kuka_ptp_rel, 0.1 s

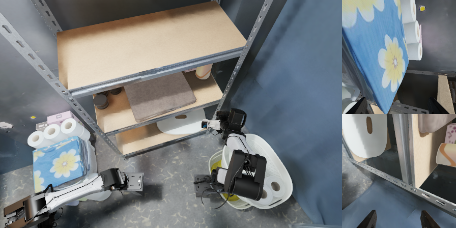R joints -13 74 26 5 -15 -104, 331 -258 680, 74 11 -66, 65 9 75, 55. L joints 119 160 91 -40 68 28, -40 631 485, 87 34 -36, 39 -2 92, 74. Camera -123 -11 1549, 47 1 -88, 3 -100 0

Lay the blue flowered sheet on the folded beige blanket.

R: GRIP(56.3)
L: PTP_REL {A1 0.40, A2 2.23, A3 2.23, A4 -1.18, A5 0.46, A6 0.28}
L: GRIP(72.5)
